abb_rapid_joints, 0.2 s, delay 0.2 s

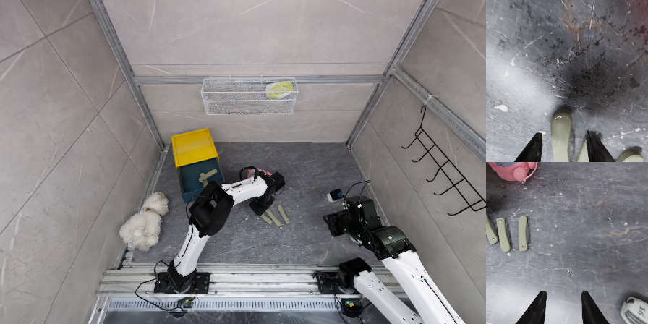R joints 17 34 39 -54 1 1, 189 -253 168, 62 17 -77, 26 -97 0, 33. L joints -48 124 95 -60 -5 -93, 291 0 32, 7 5 -100, 71 -70 2, 40. Camera -135 70 875, 65 1 -76, 0 -100 -1
T_ROB_R: MoveAbsJ [16.5,34.4,38.8,-54.4,0.9,0.6], vmax, fine, tool0;
T_ROB_R: g_MoveTo 33.4;
T_ROB_L: MoveAbsJ [-48.0,124.3,95.3,-60.0,-5.2,-93.3], vmax, fine, tool0;
T_ROB_L: g_MoveTo 40.2;

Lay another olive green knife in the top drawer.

T_ROB_R: g_MoveTo 33.0;
T_ROB_L: MoveAbsJ [-48.0,126.6,94.8,-59.1,-5.0,-93.4], vmax, fine, tool0;
T_ROB_L: g_MoveTo 40.4;
